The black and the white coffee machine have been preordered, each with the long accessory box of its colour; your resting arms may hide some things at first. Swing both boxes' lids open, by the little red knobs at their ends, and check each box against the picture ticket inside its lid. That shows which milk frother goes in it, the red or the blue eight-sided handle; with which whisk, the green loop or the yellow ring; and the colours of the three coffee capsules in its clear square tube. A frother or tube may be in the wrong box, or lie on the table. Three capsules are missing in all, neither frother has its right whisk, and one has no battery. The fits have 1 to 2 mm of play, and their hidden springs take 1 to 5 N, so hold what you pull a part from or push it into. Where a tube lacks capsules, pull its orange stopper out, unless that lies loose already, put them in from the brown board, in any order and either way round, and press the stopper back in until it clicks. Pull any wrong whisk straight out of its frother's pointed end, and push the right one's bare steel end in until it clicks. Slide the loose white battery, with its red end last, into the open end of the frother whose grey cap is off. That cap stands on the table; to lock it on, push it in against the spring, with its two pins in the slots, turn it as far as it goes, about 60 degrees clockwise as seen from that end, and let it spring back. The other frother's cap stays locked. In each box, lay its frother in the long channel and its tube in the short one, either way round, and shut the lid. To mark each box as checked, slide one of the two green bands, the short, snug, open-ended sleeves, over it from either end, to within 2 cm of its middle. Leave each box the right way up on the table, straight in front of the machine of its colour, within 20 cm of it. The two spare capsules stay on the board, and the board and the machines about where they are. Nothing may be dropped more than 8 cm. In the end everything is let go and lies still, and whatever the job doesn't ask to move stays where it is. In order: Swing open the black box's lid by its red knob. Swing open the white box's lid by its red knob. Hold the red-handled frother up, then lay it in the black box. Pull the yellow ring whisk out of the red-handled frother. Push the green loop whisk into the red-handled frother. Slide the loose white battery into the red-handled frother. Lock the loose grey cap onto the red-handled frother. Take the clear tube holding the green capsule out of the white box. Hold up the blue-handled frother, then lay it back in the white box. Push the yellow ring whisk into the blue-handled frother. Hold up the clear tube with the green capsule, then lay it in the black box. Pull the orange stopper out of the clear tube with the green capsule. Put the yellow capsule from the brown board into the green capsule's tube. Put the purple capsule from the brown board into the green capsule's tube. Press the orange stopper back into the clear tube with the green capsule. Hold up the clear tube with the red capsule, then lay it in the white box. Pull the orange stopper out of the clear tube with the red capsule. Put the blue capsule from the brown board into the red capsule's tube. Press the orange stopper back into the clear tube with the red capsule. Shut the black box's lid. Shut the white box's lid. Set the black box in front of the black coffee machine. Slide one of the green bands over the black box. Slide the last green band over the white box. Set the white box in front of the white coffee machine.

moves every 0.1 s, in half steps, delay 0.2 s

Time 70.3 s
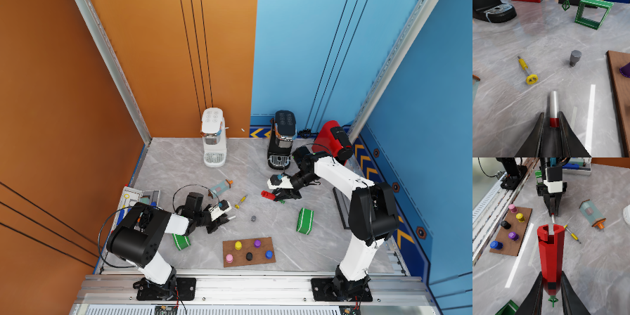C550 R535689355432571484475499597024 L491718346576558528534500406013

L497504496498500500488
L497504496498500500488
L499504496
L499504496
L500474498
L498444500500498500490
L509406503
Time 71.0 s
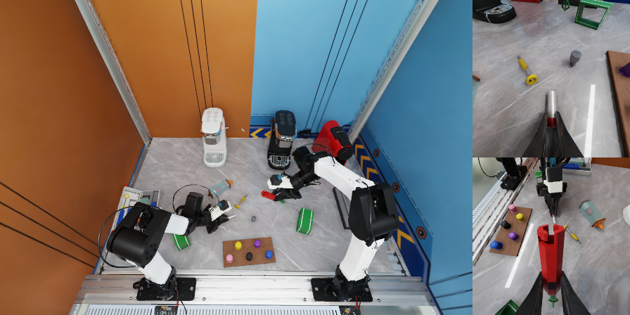C550 R535689355432571484475499597024 L491718345576558528534500406013

L520372513510498498490
L536358523521506505490
L540366520526512512490
L529402514528518522490
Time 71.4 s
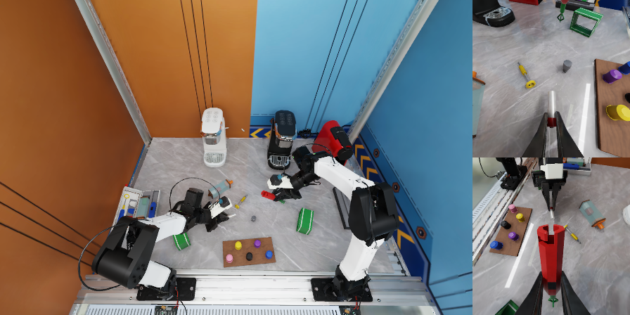C550 R535689355432571484475499597024 L493705344576560526533499405013

L518426511533522527490
L512440510537524530490
L512438512543528529490
L515432516547530529490
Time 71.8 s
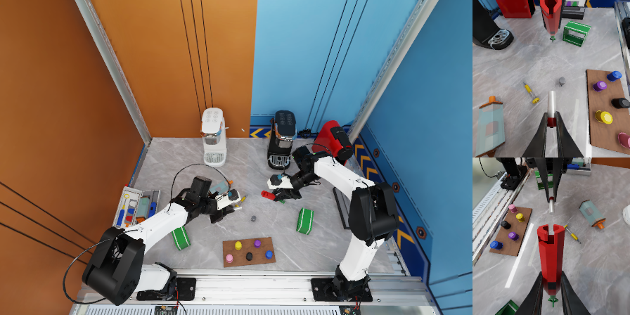C550 R535689355432571484475499597024 L497695344571567522521510403013

L515430520547530529490
L518430521547530529490
L518432521547530529490
L518436521547530529490
